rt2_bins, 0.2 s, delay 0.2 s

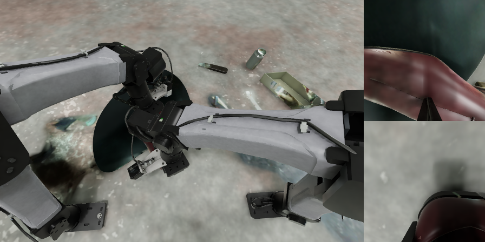R 128 24 52, -18 10 -98, 89 44 -12, 18. L 299 82 64, -6 -10 -99, -67 -74 12, 0. Camera 44 -1 542, 44 -4 -90, -6 -100 2

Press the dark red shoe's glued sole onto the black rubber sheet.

0 128 128 128 128 128 128 255 128 128 128 129 130 128 255
